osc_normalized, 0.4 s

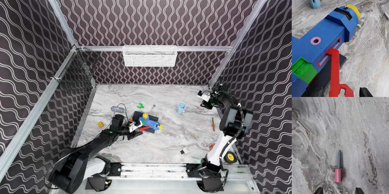R 457 -401 89, 41 27 -87, 77 -61 17, 34. L 223 91 108, 26 -82 -51, -95 -30 0, 42. Camera -104 45 890, 62 1 -79, 1 -100 0

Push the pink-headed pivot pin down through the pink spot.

[0.033, -0.069, -0.037, -0.001, 0.067, -0.028, 0.21, 0.000, 0.000, 0.000, 0.000, 0.000, 0.000, 0.09]
